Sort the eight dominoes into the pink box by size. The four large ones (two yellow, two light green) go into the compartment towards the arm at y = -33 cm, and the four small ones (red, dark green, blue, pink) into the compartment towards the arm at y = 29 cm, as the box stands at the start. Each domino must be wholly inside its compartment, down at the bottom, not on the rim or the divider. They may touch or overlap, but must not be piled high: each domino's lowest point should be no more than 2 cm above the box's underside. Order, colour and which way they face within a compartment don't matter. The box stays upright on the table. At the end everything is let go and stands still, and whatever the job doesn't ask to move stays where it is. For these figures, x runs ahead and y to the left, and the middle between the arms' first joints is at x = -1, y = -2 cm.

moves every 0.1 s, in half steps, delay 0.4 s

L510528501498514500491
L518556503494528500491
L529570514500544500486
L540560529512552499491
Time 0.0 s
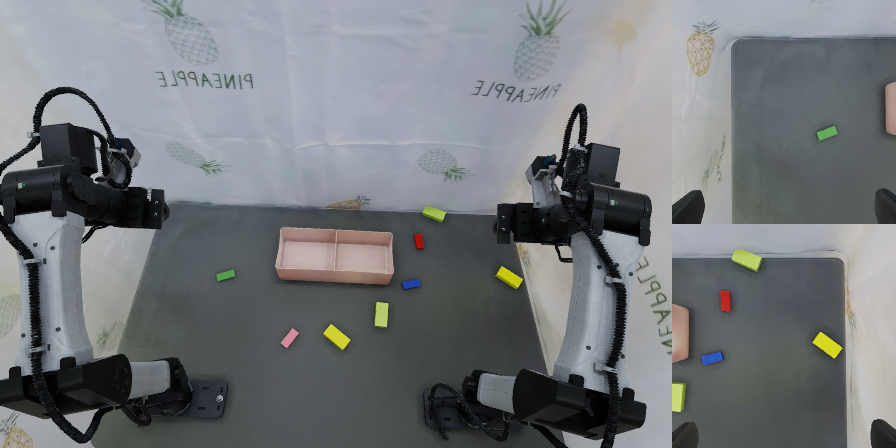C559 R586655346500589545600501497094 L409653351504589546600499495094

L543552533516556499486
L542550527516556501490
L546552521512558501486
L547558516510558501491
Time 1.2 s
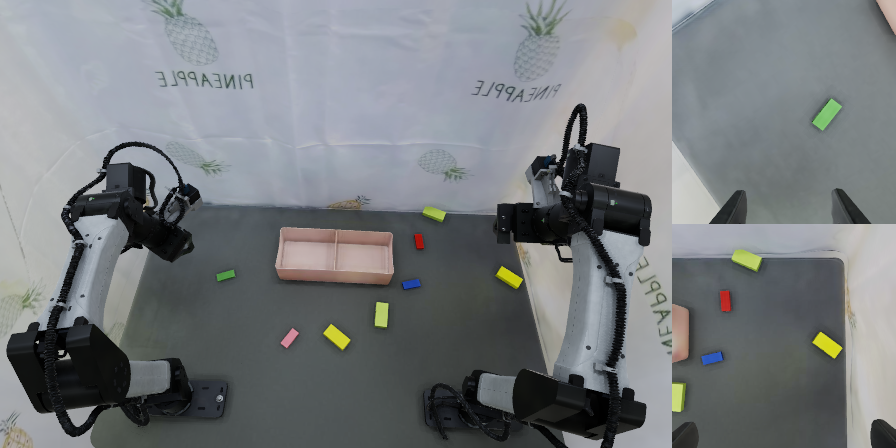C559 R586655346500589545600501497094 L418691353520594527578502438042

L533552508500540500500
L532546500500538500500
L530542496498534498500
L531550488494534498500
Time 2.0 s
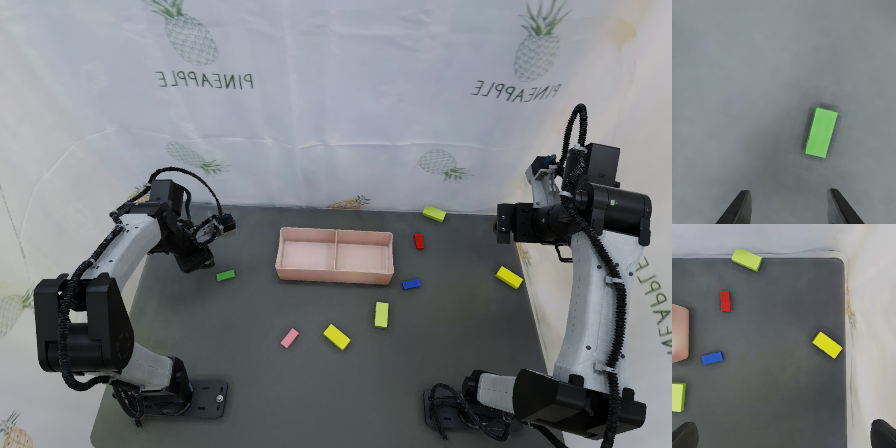C559 R586655346500589545600501497094 L426712355522596514548502412042

L519530485492516499500
L517528485494516498500
L517526485494514498500
L517526485494514498500
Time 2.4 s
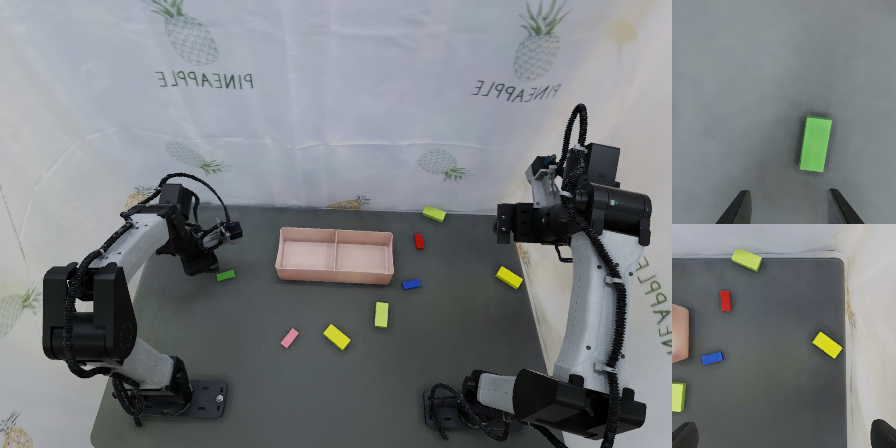C559 R586655346500589545600501497094 L428716355522597512540502408042

L517524485492514499500
L513520485494512498500
L511514485494508498500
L511510485494508498500
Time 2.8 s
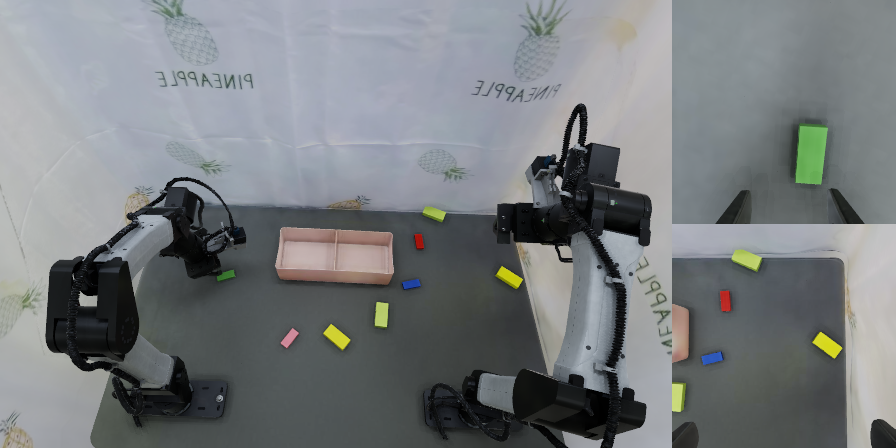C559 R586655346500589545600501497094 L429719354523597510536501407042

L511508485494506498500
L509508485494506498500
L509508485494506498500
L509508485494504498500
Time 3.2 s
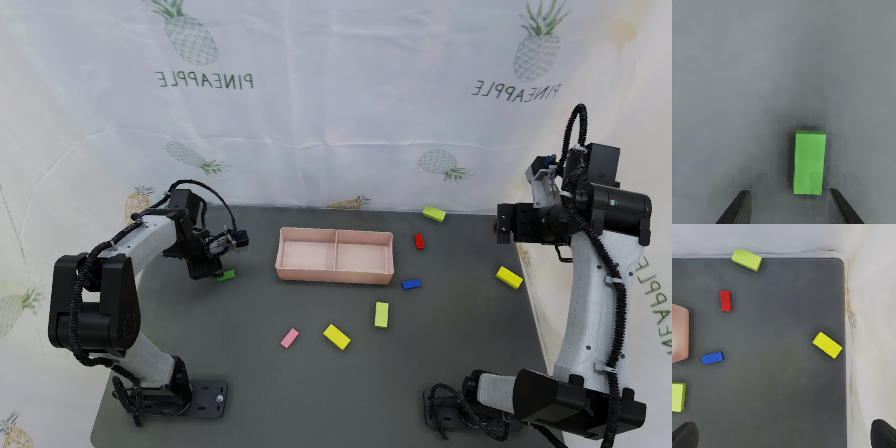C559 R586655346500589545600501497094 L429720354523597509534501406042

L507506489494502498500
L503502492
L502500494
L502498496
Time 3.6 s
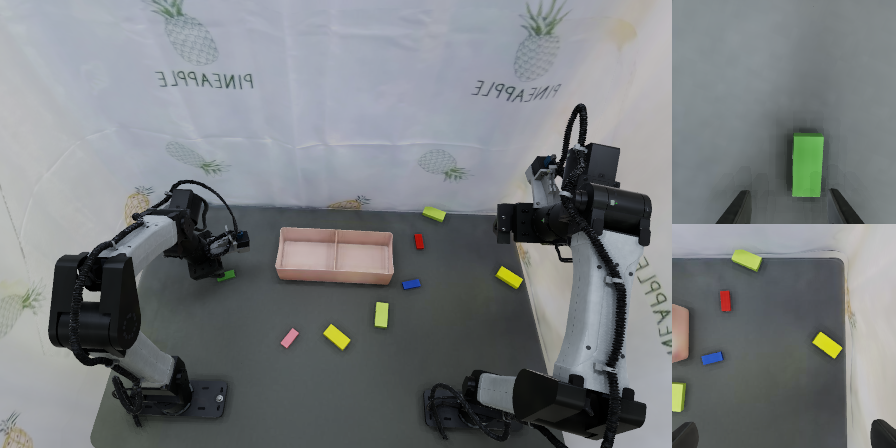C559 R586655346500589545600501497094 L430721354523597508532500405042

L502498496
L502498496
L502498496
L502498496
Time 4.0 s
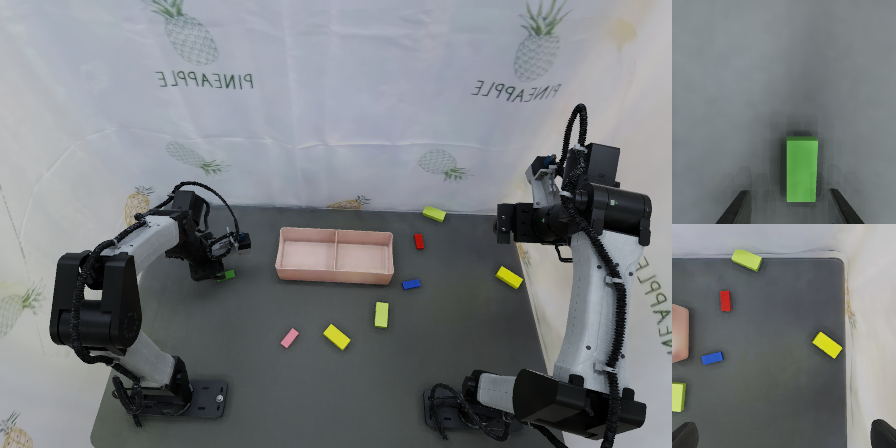C559 R586655346500589545600501497094 L430721353523597506531499405042

L502498498
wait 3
L502498502
L500498504
L500498504
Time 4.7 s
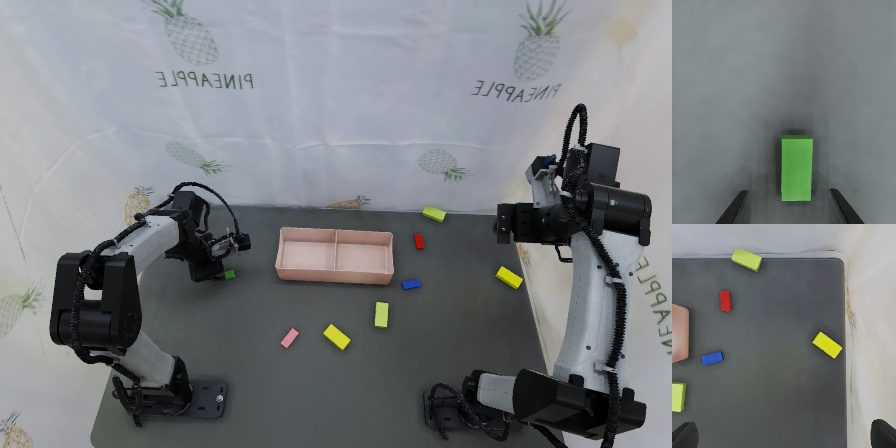C559 R586655346500589545600501497094 L430721353523597505531498405042

L500498504
L500498504
L500498504
L502506502
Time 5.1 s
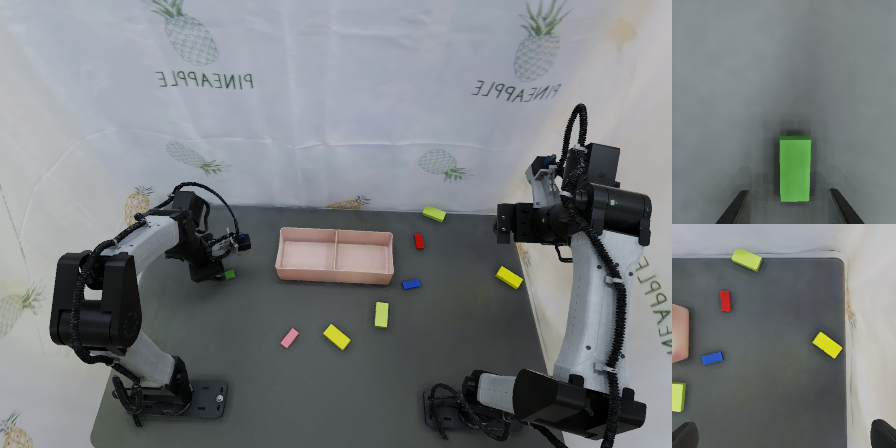C559 R586655346500589545600501497094 L430721352523597505531498405042

L504512502
L506518500
L508522499
L508524499
L508528497
L508528497
L506522500
L504516502
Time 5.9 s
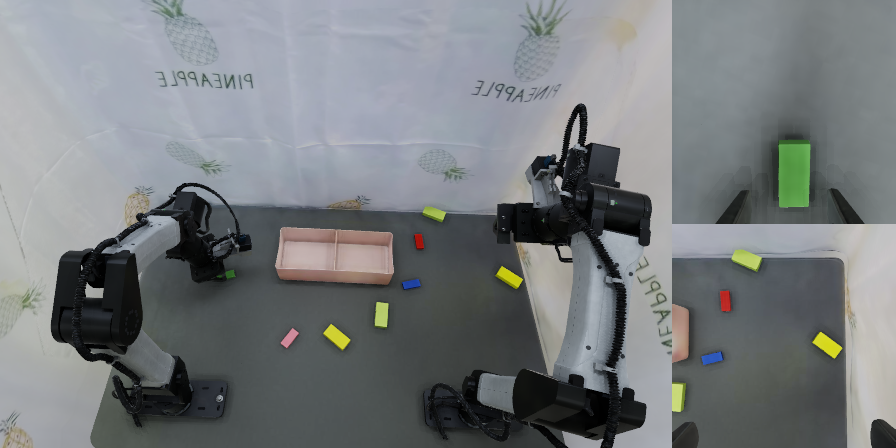C559 R586655346500589545600501497094 L431723352523597504530497405042

L502512502
L502512500
L502508500
L502504502
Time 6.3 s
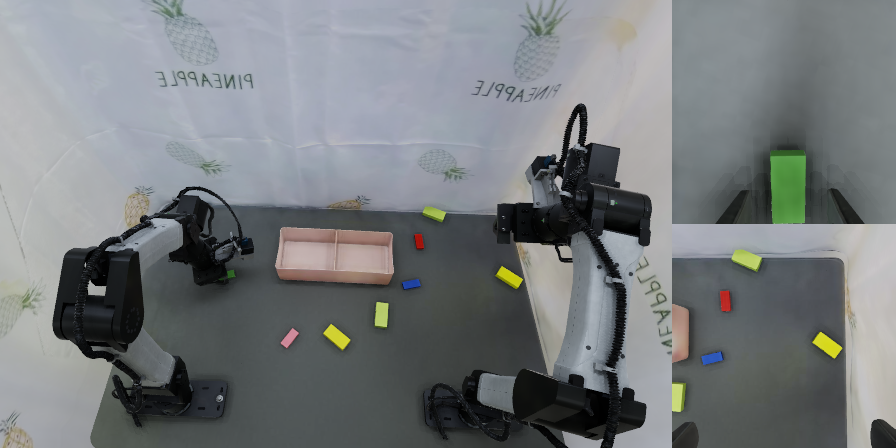C559 R586655346500589545600501497094 L432725352523597504530497405042

hold
hold
hold
hold
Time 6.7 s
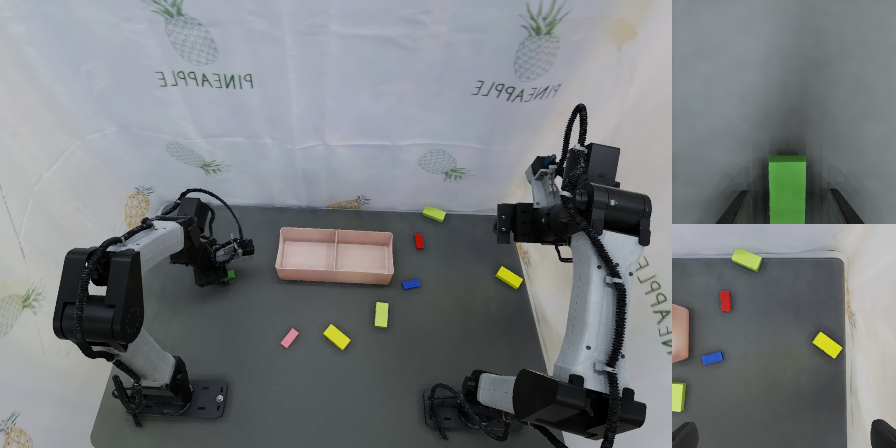C559 R586655346500589545600501497094 L432726352523597505531498405042

L500500498500500500460
L500500498500500500460
L500500498500500500481
L500500498500500500483
